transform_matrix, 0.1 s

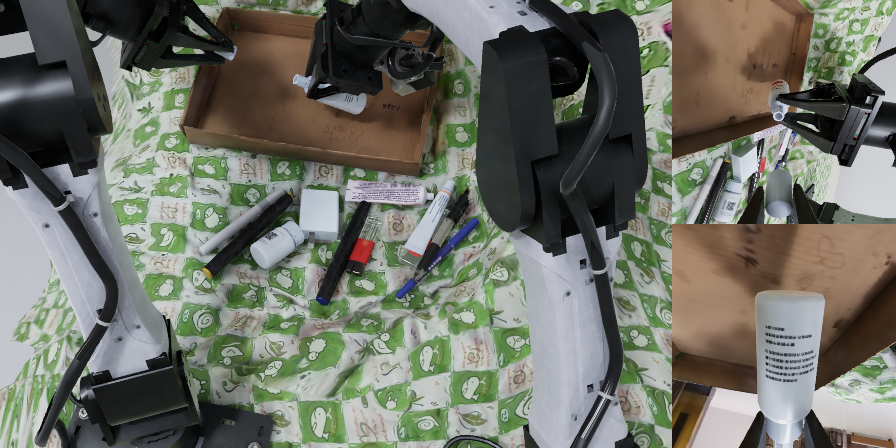R 406 126 113, 3 52 -85, -95 -25 -19, 22. L 372 226 180, 24 -78 -57, 12 -56 82, 16. Camera -118 -2 713, 49 10 -87, 20 -98 0
right matrix: 0.306 -0.952 0.033 0.406 -0.819 -0.245 0.519 0.126 -0.486 -0.185 -0.854 0.113; gripper: 0.022
left matrix: 0.964 0.116 0.238 0.372 0.261 -0.562 -0.785 0.226 0.042 0.819 -0.572 0.180; gripper: 0.016

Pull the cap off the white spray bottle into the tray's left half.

right matrix: 0.291 -0.956 0.023 0.406 -0.826 -0.239 0.510 0.124 -0.482 -0.168 -0.860 0.104; gripper: 0.016
left matrix: 0.963 0.104 0.250 0.372 0.264 -0.574 -0.775 0.233 0.063 0.812 -0.580 0.181; gripper: 0.009
